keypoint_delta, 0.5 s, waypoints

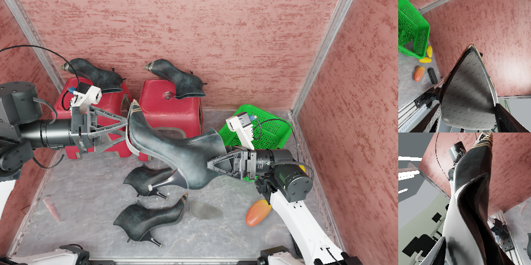R 29 451 280, -98 -16 -13, -20 72 67, 47. L -165 390 324, 95 19 24, 24 -94 -22, 65. Camera 891, 1 78 63, 100 -1 0

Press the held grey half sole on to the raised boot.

R498501498491530530509466470 L520502507498505504502495500
